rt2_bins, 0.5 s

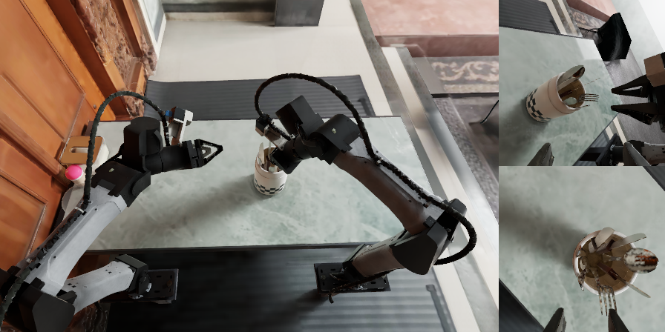R 274 -91 253, 38 30 -88, 73 -68 8, 35. L 272 80 296, 44 -81 -39, -40 -57 72, 56. Camera -132 10 892, 51 -3 -86, -4 -100 1

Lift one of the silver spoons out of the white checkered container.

0 129 128 125 126 125 144 160 130 128 128 131 127 131 103
